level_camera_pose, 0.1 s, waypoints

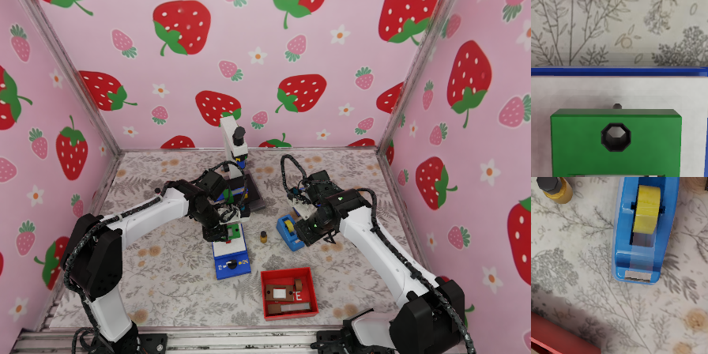R 114 715 397, -20 94 27, 81 0 58, 50. L -136 795 438, 28 96 6, 22 0 -97, 46. Camera 884, 0 77 64, 100 1 0
R528679349480594527581500558050 L466699360528596506522500403046

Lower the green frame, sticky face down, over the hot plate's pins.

R529679349481594527581500558049 L466700360529595506522500403000
